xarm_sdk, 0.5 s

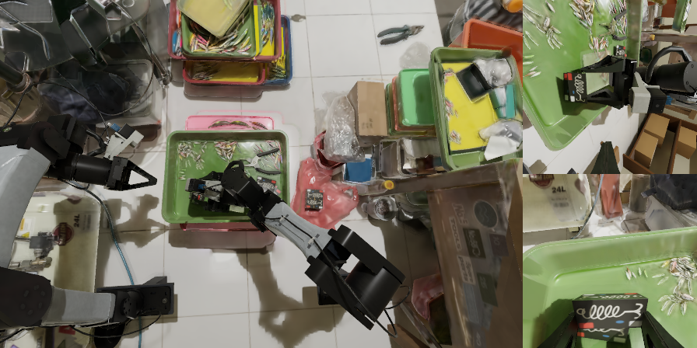R 297 117 44, 19 85 -49, 98 -21 1, 58. L 311 208 161, -14 -81 -57, -9 -57 82, 0. Camera 217 -33 726, 17 -4 -98, -5 -100 3
right.set_servo_cartesian([297.3, 117.3, 44.3, 178.9, -60.8, 78.6])
right.set_gripper_position(533)
left.set_servo_cartesian([310.6, 207.7, 160.7, 125.1, 0.5, -9.7])
left.set_gripper_position(0)

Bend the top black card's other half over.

right.set_servo_cartesian([287.5, 110.9, 28.5, 182.1, -58.6, 75.9])
right.set_gripper_position(504)
left.set_servo_cartesian([310.8, 208.1, 160.4, 125.1, 0.6, -9.6])
